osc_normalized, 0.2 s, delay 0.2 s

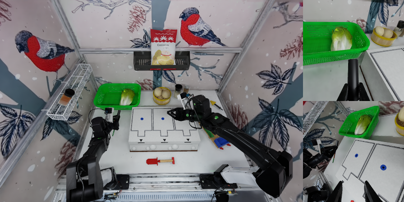R 303 -37 282, 45 77 -45, 47 -64 -61, 34. L 356 304 159, 89 -29 -34, -27 -96 11, 15. Camera -113 78 878, 65 -1 -76, -1 -100 0

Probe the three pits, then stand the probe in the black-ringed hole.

[0.033, 0.150, -0.080, -0.015, 0.024, 0.028, 0.26, -0.041, -0.261, 0.188, -0.051, -0.145, -0.160, 1.00]
